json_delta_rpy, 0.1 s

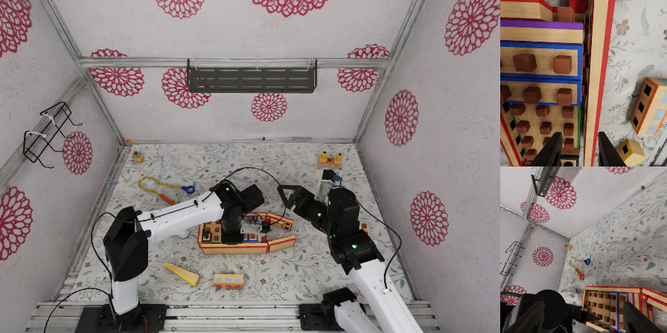R 270 -170 279, 77 57 -29, 14 -59 -79, 77. L 216 -2 100, 3 -1 -100, -100 -3 -3, 35. Camera -130 -65 890, 63 1 -77, 0 -100 -1

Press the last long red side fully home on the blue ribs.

{"left": {"position": {"x": 0.2, "y": -0.3, "z": -3.0}, "grip": 0.65}}
